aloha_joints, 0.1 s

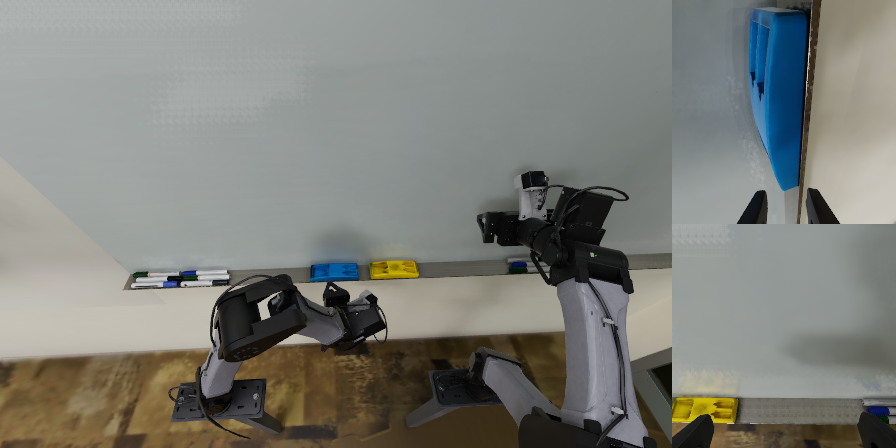R joints -20 52 66 -48 -16 -11, 281 -355 316, 84 1 -54, 1 -100 0, 92. L joints -71 117 54 -9 -66 24, 264 35 34, 91 18 -37, -38 1 -93, 26. Camera -127 35 811, 63 -3 -77, -4 -100 0
[-1.240, 2.037, 0.940, -0.155, -1.157, 0.416, 0.28, -0.347, 0.905, 1.152, -0.832, -0.286, -0.195, 1.00]

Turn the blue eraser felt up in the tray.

[-1.233, 2.054, 0.950, -0.130, -1.153, 0.431, 0.27, -0.347, 0.905, 1.152, -0.832, -0.286, -0.195, 1.00]
